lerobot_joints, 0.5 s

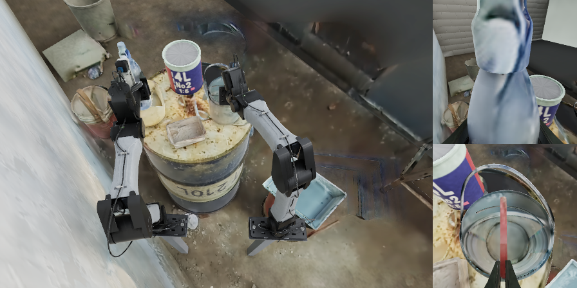R joints 26 101 88 -29 12 16, 462 -30 1086, 73 13 -67, 11 -99 -7, 7. L joints 11 69 57 6 1 0, 411 296 1223, 98 17 -10, 17 -98 0, 61. Camera -181 -3 1861, 47 2 -88, 3 -100 0
{"right_j1.pos": 26.3, "right_j2.pos": 101.4, "right_j3.pos": 87.6, "right_j4.pos": -29.4, "right_j5.pos": 12.0, "right_j6.pos": 16.4, "right_grip.pos": 7, "left_j1.pos": 10.8, "left_j2.pos": 68.7, "left_j3.pos": 57.3, "left_j4.pos": 5.7, "left_j5.pos": 0.9, "left_j6.pos": 0.0, "left_grip.pos": 67}

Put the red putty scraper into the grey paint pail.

{"right_j1.pos": 23.0, "right_j2.pos": 113.4, "right_j3.pos": 103.5, "right_j4.pos": -42.2, "right_j5.pos": 4.6, "right_j6.pos": 15.3, "right_grip.pos": 0, "left_j1.pos": 10.8, "left_j2.pos": 68.7, "left_j3.pos": 57.3, "left_j4.pos": 5.7, "left_j5.pos": 0.9, "left_j6.pos": 0.0, "left_grip.pos": 24}
